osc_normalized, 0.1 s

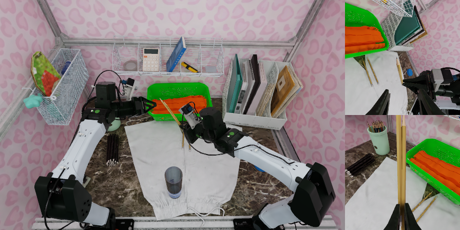R 344 1 236, 60 62 -50, 72 -69 0, 9. L 376 124 328, 42 -85 -32, -44 -50 75, 42. Camera -128 40 876, 64 0 -77, 0 -100 -1

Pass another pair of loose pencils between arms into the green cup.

[0.000, 0.000, 0.000, 0.001, -0.004, 0.000, 1.00, 0.000, 0.000, 0.000, -0.004, -0.004, -0.003, 0.10]
